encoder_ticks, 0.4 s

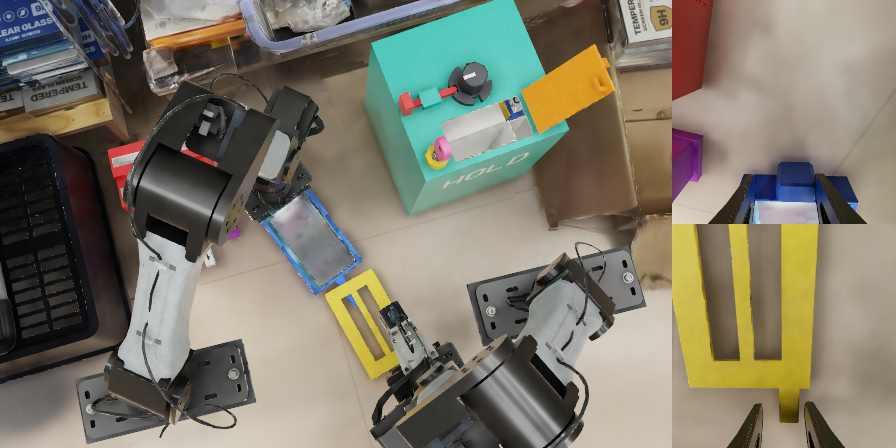R joints 117 125 26 8 11 100, -53 -73 29, 19 6 -98, 29 -96 0, 31. L joints -37 133 54 -13 -2 -60, 245 72 29, 1 4 -100, 39 -92 -3, 44. Camera -8 36 1157, 16 -4 -99, -23 -97 0
3377,3473,2340,2137,2177,3191,31,1623,3557,2666,1904,2026,1367,44

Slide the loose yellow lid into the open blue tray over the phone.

3379,3526,2337,2190,2177,3199,30,1615,3579,2665,1943,2025,1358,44
